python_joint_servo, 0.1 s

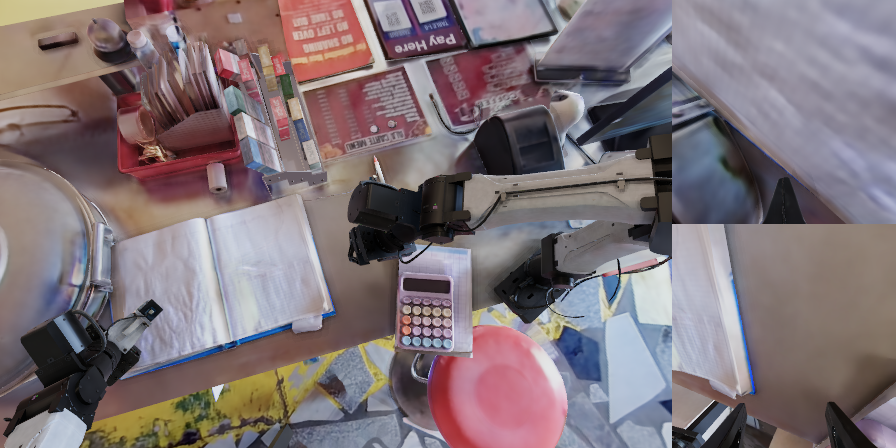R joints 44 94 60 -35 -9 68, 244 -132 221, 14 36 -92, -36 -85 -39, 59. L joints -11 107 63 -19 -8 75, 421 346 177, 46 6 -88, -88 -10 -47, 0. Camera 154 4 910, 24 -18 -95, -62 -79 -1
right.servo_j([0.761, 1.649, 1.053, -0.615, -0.159, 1.183])
right.gripper.move(0.059)
left.servo_j([-0.190, 1.874, 1.099, -0.332, -0.148, 1.303])
left.gripper.move(0.000)

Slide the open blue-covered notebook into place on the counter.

right.servo_j([0.764, 1.636, 1.050, -0.629, -0.156, 1.185])
right.gripper.move(0.060)
left.servo_j([-0.165, 1.897, 1.150, -0.266, -0.176, 1.398])
